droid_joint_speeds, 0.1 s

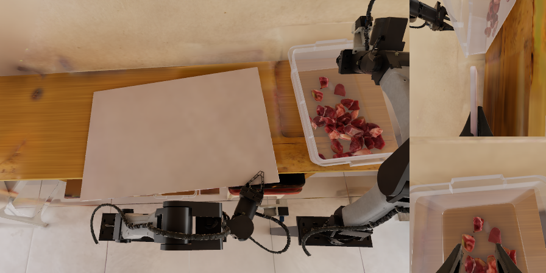R joints -6 104 89 -36 -4 -5, 487 -351 185, 62 1 -78, 1 -100 0, 39. L joints -89 132 42 86 -64 82, 157 -93 71, 90 -42 -3, -6 -7 -100, 3. Camera -6 22 872, 34 7 -94, 2 -100 -7

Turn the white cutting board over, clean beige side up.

[0.00, 0.00, 0.00, 0.00, 0.00, 0.00, 0.58, 0.01, 0.34, 0.12, 0.04, 0.01, 0.02, 1.00]
